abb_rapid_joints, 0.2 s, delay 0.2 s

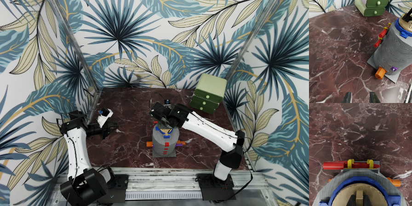R joints 59 103 109 -79 24 54, 259 -14 248, 46 1 -89, 2 -100 0, 7. L joints 28 67 63 -77 60 69, 239 265 253, 45 -74 -50, -78 -60 19, 20. Camera -99 68 890, 61 -2 -79, -1 -100 2
T_ROB_R: MoveAbsJ [58.9,103.2,108.9,-79.1,23.8,54.0], vmax, fine, tool0;
T_ROB_R: g_MoveTo 6.8;
T_ROB_L: MoveAbsJ [28.4,67.2,63.1,-76.9,60.0,68.6], vmax, fine, tool0;
T_ROB_L: g_MoveTo 20.1;

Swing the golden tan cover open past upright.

T_ROB_R: MoveAbsJ [64.8,97.5,99.1,-70.7,37.0,56.5], vmax, fine, tool0;
T_ROB_R: g_MoveTo 5.3;
T_ROB_L: g_MoveTo 20.9;
